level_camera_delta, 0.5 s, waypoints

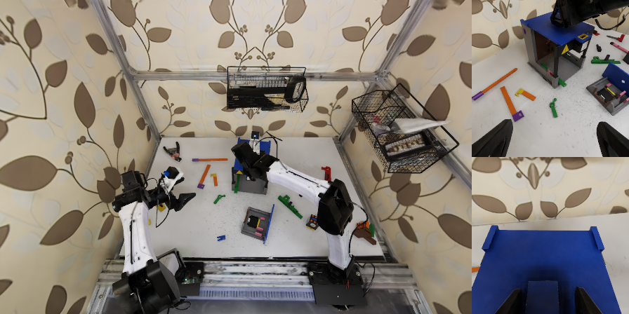R 77 670 571, 15 49 86, 99 -1 -16, 47. L -192 645 376, 71 43 56, 63 -1 -78, 85. Camera 889, -1 78 63, 100 1 0

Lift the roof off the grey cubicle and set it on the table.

R497508510499498502501 L500500500499500500501
